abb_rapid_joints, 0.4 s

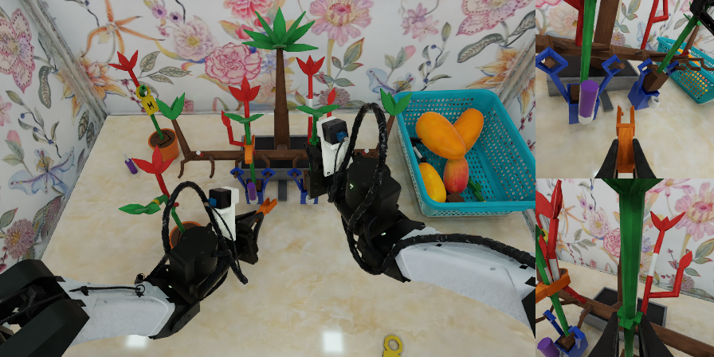R joints 35 97 50 42 11 0, 431 -46 220, 91 40 -9, 41 -91 2, 13. L joints -37 94 24 54 -6 -22, 339 68 112, 83 -50 -25, -41 -85 32, 13. Camera -2 -1 710, 59 7 -80, 4 -100 -5
T_ROB_R: MoveAbsJ [34.5,97.3,50.2,41.8,10.5,-0.1], vmax, fine, tool0;
T_ROB_R: g_MoveTo 12.9;
T_ROB_L: MoveAbsJ [-37.2,93.5,24.4,54.0,-5.8,-21.7], vmax, fine, tool0;
T_ROB_L: g_MoveTo 13.4;

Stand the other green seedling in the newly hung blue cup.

T_ROB_R: MoveAbsJ [34.5,100.4,50.2,44.6,10.4,0.6], vmax, fine, tool0;
T_ROB_R: g_MoveTo 0.0;
T_ROB_L: g_MoveTo 0.0;
